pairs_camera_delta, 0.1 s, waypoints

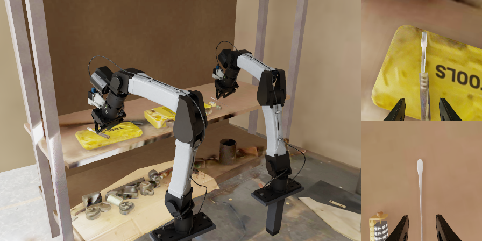R 196 -117 1538, -22 64 74, 90 -17 41, 35. L -274 29 1120, -42 63 65, 65 -28 70, 41. Camera 932, 0 -93 -37

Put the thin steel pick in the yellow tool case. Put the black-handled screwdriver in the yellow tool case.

R: position x=-2 y=+14 z=+8 rotation rx=+0.0 ry=+0.0 rz=-0.1 grip=-1 | L: position x=-1 y=+13 z=+8 rotation rx=-0.2 ry=+0.2 rz=-0.2 grip=+1
